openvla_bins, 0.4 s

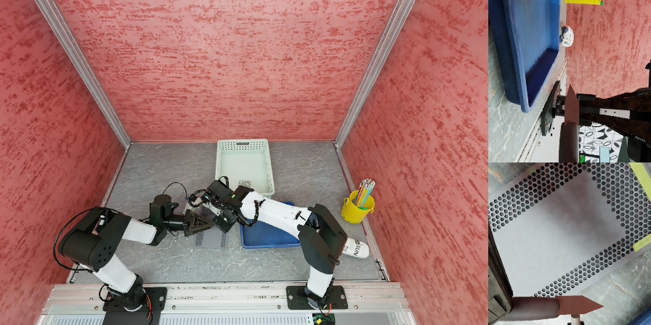R -76 223 841, -26 47 84, 58 -63 53, 4. L -127 232 829, 99 11 9, 14 -65 -75, 9. Camera 888, 0 -64 -77

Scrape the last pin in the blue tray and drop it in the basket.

144 117 133 126 137 136 0 128 129 127 128 130 129 0
